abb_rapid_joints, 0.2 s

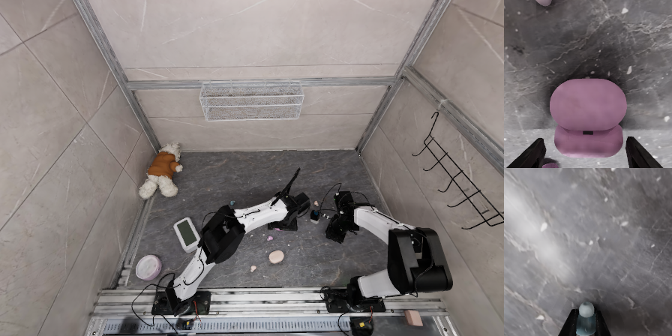R joints 2 86 41 -42 -7 -55, 236 -279 14, 6 12 -99, 83 -55 -2, 16. L joints -56 131 106 -60 -8 -53, 274 -71 32, 17 0 -99, -7 -100 -1, 71. Camera -92 46 875, 63 0 -77, -1 -100 -1
T_ROB_R: MoveAbsJ [2.1,86.1,41.4,-41.8,-6.5,-54.7], vmax, fine, tool0;
T_ROB_R: g_MoveTo 15.9;
T_ROB_L: MoveAbsJ [-56.4,131.1,106.1,-60.3,-8.2,-53.1], vmax, fine, tool0;
T_ROB_L: g_MoveTo 71.1;

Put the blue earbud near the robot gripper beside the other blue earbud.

T_ROB_R: MoveAbsJ [2.5,85.0,42.4,-43.2,-6.2,-54.9], vmax, fine, tool0;
T_ROB_R: g_MoveTo 6.7;
T_ROB_L: MoveAbsJ [-56.4,130.6,112.4,-67.9,-8.3,-53.0], vmax, fine, tool0;
T_ROB_L: g_MoveTo 71.9;
